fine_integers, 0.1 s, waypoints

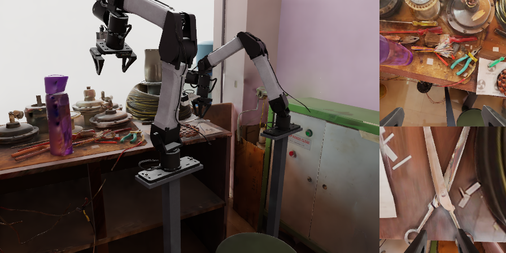R 362 -143 29, 1 16 -99, 98 -20 -2, 37. L 270 352 295, 44 -1 -90, -1 -100 0, 92. Camera -695 824 413, 73 -62 -30, -65 -76 0
36156,-14265,2935,-23425,-18996,-1706,3733,27038,35197,29507,30566,-95,7089,9200

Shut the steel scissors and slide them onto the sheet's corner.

36231,-14281,3237,-23389,-19084,-1870,3741,27034,35192,29508,30563,-97,7088,9200
